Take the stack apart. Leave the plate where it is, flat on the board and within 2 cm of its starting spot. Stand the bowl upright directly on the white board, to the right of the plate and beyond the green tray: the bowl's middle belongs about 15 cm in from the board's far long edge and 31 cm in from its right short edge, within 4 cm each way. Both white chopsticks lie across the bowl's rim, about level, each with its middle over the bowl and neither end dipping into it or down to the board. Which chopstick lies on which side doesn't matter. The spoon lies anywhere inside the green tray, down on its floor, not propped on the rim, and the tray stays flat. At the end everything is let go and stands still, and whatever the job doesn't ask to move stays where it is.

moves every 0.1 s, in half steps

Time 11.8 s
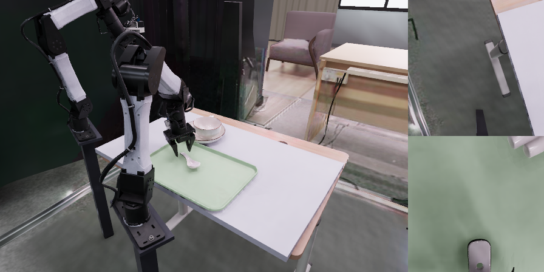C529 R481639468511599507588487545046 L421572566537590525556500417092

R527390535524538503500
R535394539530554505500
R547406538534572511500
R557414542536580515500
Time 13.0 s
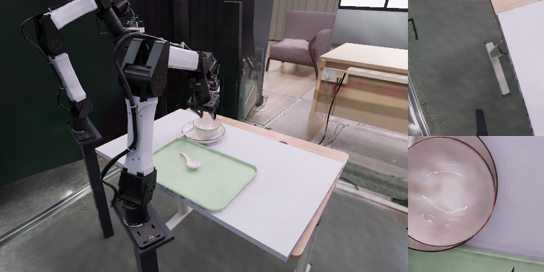C529 R506613485521592534588497453046 L421572566537590525556500417092

R516504515504510504500
R514506512502506504500
R514506510502504504500
R514506510
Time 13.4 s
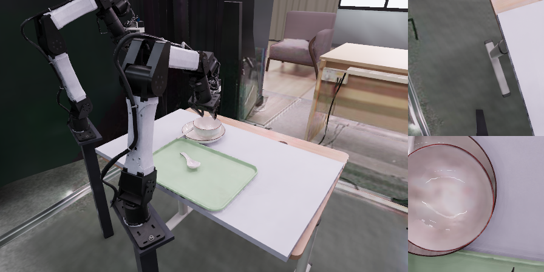C529 R506613486521592534587499451046 L421572566537590525556500417092

R510508506
R506504506
R504500504
hold
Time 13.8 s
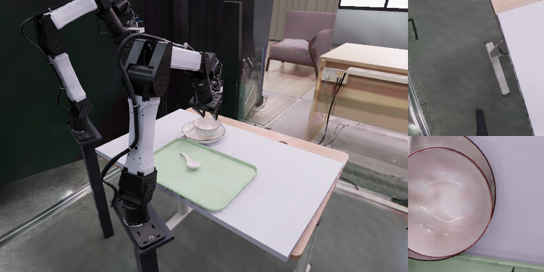C529 R507614487520592534587500450046 L421572566537590525556500417092

hold
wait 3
R512514508
R523526519
R537552529
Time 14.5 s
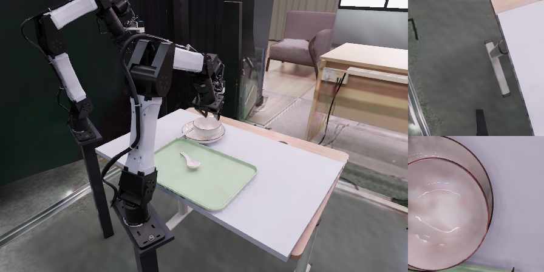C529 R510616489520591535586501449046 L421572566537590525556500417092

R543570535
R533576533
R521572527
R509552518
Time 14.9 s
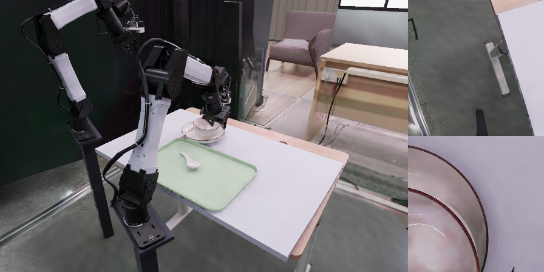C529 R516629495520592534585501448046 L421572566537590525556500417092

R506538514
R504520508
R500510502
hold
